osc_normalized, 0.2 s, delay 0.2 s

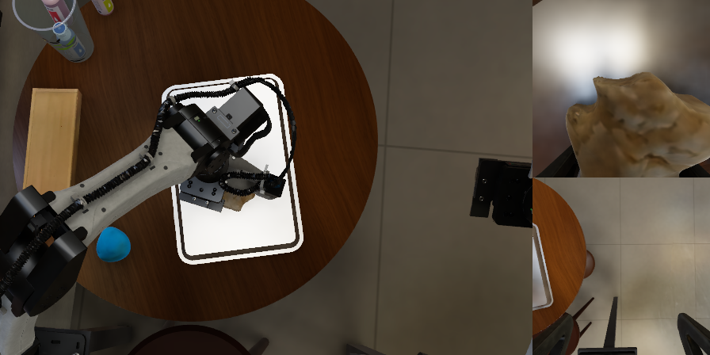R 278 -360 305, 45 -2 -89, -1 -100 1, 94. L 299 29 34, -2 -4 -100, -98 22 1, 75. Camera 103 -68 1091, 19 2 -98, 8 -100 0

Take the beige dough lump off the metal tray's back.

[0.000, 0.000, 0.000, 0.000, 0.000, 0.000, -1.00, 0.003, -0.007, 0.000, -0.013, -0.002, 0.001, -0.26]
